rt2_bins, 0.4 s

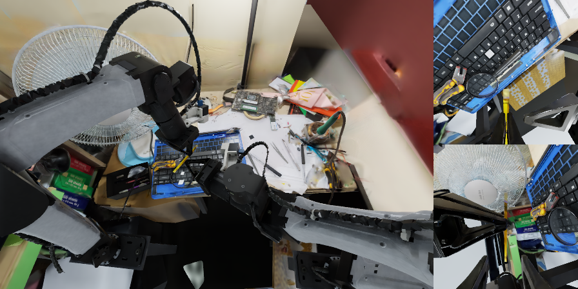R 208 84 146, 48 83 -27, -14 -24 -96, 38. L 254 101 144, -15 -22 -96, -48 -84 26, 4. Camera 27 -15 590, 50 8 -86, 9 -100 -4

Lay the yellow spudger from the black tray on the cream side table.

0 131 133 129 129 127 128 166 128 128 128 128 128 128 255
